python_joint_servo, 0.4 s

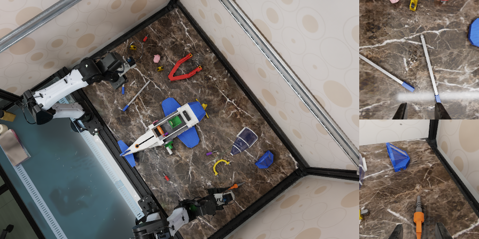R joints -18 86 20 44 -3 -3, 359 -420 103, 88 -25 -40, -27 -96 0, 33. L joints -1 72 67 -65 3 -2, 270 293 199, 33 -5 -94, -1 -100 5, 28. Camera 262 -157 1346, 9 12 -99, 81 -59 0
right.servo_j([-0.317, 1.500, 0.346, 0.762, -0.045, -0.056])
right.gripper.move(0.033)
left.servo_j([-0.020, 1.249, 1.169, -1.138, 0.044, -0.029])
left.gripper.move(0.028)

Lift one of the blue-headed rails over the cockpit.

right.gripper.move(0.034)
left.servo_j([-0.153, 1.512, 1.035, -1.069, 0.066, -0.399])
left.gripper.move(0.031)
